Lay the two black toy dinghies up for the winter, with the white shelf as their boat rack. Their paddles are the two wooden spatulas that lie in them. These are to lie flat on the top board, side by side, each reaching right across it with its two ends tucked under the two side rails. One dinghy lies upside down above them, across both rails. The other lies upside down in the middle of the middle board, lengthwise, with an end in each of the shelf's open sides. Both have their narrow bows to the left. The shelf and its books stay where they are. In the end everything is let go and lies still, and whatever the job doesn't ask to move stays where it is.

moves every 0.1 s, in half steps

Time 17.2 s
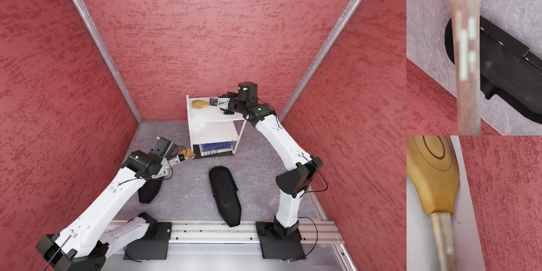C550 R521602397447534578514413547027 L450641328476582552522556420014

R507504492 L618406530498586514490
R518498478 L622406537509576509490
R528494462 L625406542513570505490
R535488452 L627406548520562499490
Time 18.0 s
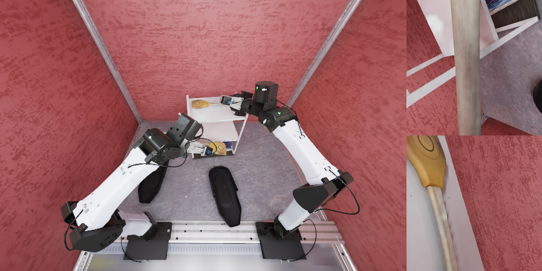C550 R534593386448529581528417548019 L485613342508570571469569435014

R569502533446538601473 L612412548533534486490
R559506549439538618489 L593426537528528489490
R555514554437536628500 L580432533525524488490
R550520554436532635500 L558448523519516489490
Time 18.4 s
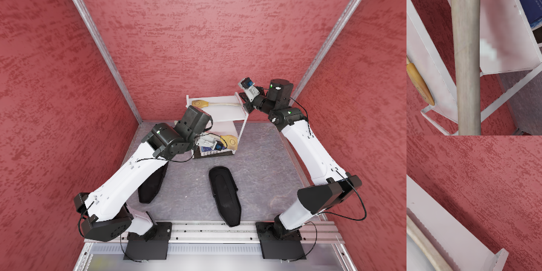C550 R546589391452521585574457552000 L496605347518562577462576447014

R550528554435530638500 L541462516513512489490
R548536550434526640500 L532470511510508489490
R548538550435522642500 L529474510507506488490
R544554550435518642500 L529476510507506488490
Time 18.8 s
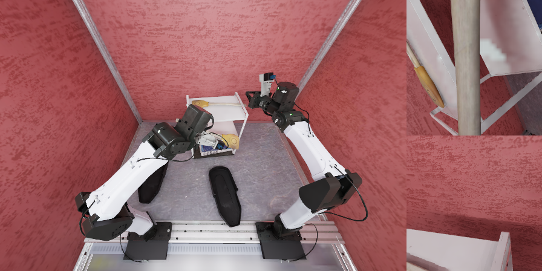C550 R556591397454513588587527541000 L497604347519560578461577450014

R544562550438516643500 L527476509506506488490
R539576553439512640500 L524480508506506488490
R535582554442510639500 L518484505503504492490
R528582553450506626500 L511494499502502495490
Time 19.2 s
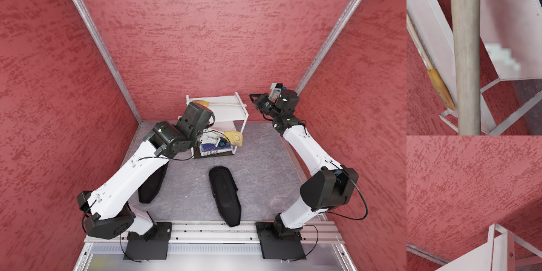C550 R563599402455506589551584520000 L500601349523557579464580453014

R522584550455504615500 L506498499
R514574542463502593500
R509564538470502576500 L497504499
R505546529480500550500 L497504499
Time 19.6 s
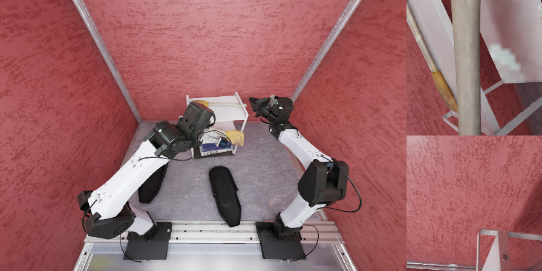C550 R565606406455500590509599505000 L501601349524556579464581454014

R504542522486500531500 L497504499
R503542521490500516500 L497504499
R503548521490502507500 L497504499
R503552521488502503500 L497504499
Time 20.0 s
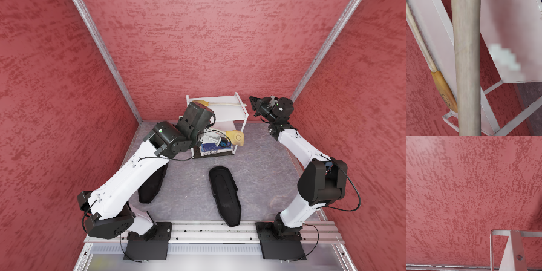C550 R565604406455495589500600505000 L501601349524556579464581454014

R503556521487502502500 L497504499
R502554519487502500500 L497504499
R503538512491502500500 L497504499
R504514505 L497504499
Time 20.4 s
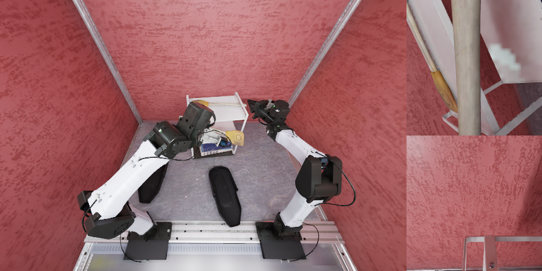C550 R565611408455500589499600500000 L501601349524556579464581453014

L497504499
R502496499
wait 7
R499496498
R499496498
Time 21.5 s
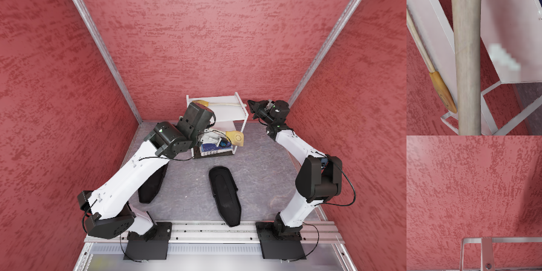C550 R566612408456501590499600499000 L501601349524557579464581453014

R499496498
R499494498
R499494498
R499494498
R499494498
R490494498
R480494496
R469494495502498499500
R454494493502496499500
R449494491
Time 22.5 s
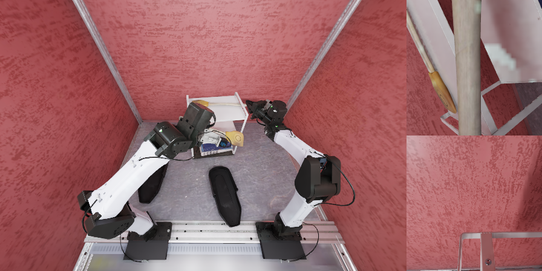C550 R562612408455501589499600499000 L501601348524557579464580453014

R452494492502496499500
R461494492
R468494493502496499500
R480494494
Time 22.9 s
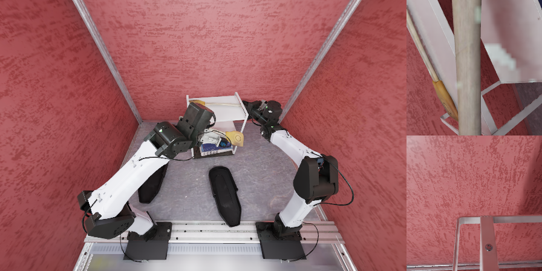C550 R556612407454501589499600499000 L501601348524557579464580453014

R488494497
R490494498
R490494498
R492494497
R490494498
R492494497
R492494497
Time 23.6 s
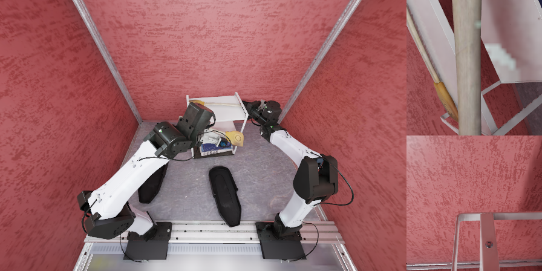C550 R555612407453501588500600499000 L501601348524557579464581453014

R495494498
R499494498
R500494500
R500494500
R500494500
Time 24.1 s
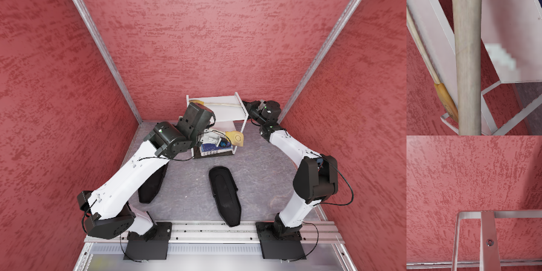C550 R555612407453501588500600499000 L501601348524557579464581453014

R502496499
hold
hold
R510498497 L513492518497496484490
R519498493 L525484539494490469490
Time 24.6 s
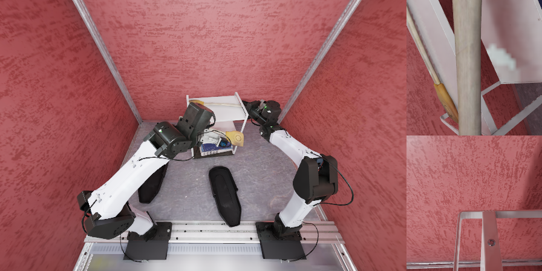C550 R555611407453501588500600499000 L501601349525557579466581452014

R536498487 L546468569490482447490
R550498478 L565460598489476430490
R571522459493500495500 L569474607489474430490
R581546446487498486500 L567486603492474437490
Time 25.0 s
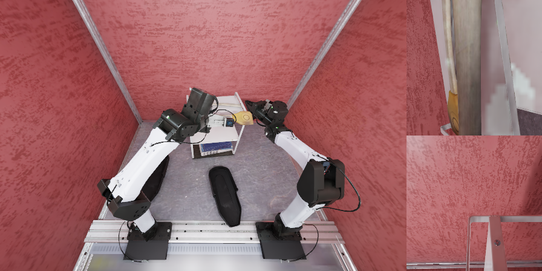C550 R562610403454501589501600499000 L508596362530553580496584446014

R566584420474494473534 L554496585497476453490
R546612402464490462534 L544496572501478464490
R520636384457484452523 L526494550504484476490
R507648377454480446500 L515488535505490482490
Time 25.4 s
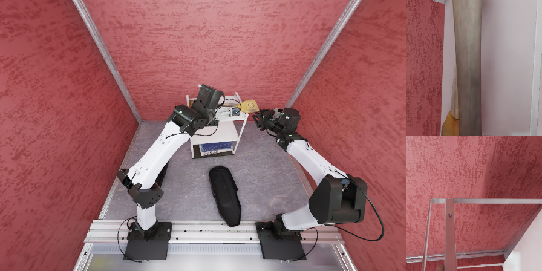C550 R570620388454520586519597487033 L514597370531550581512582444014

R497656373453476443500 L505488524506494488490
R492660368451472439500 L504490522505494491490
R482658365452466437500 L503490521505496493490
R475656359451460435500 L505492520505496493490
